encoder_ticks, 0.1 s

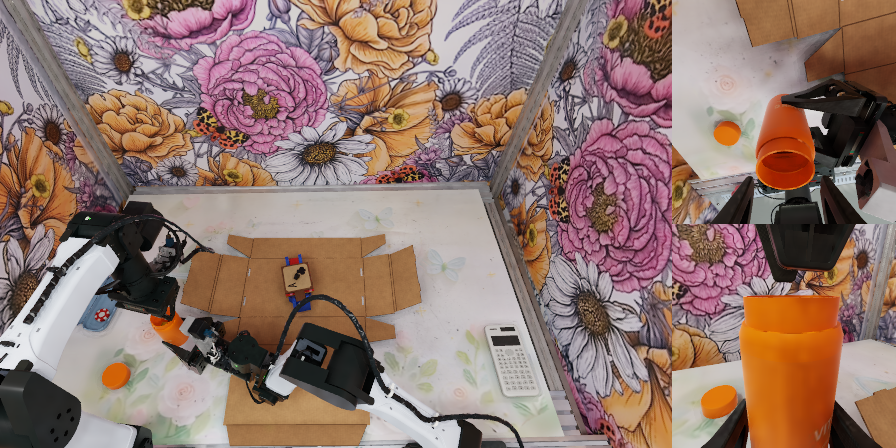R joints 67 145 76 77 0 0, 238 270 106, 38 91 15, 92 -38 1, 53. L joints -7 86 85 -91 0 7, 238 273 200, -4 1 -100, -25 -97 0, 46. Camera -119 -69 897, 63 -1 -77, -2 -100 0
2815,3694,2918,2922,2048,2044,53,1968,3030,3017,1012,2051,2132,46

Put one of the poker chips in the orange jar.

2815,3694,2918,2922,2048,2044,12,1980,2961,3017,1020,2051,2154,46
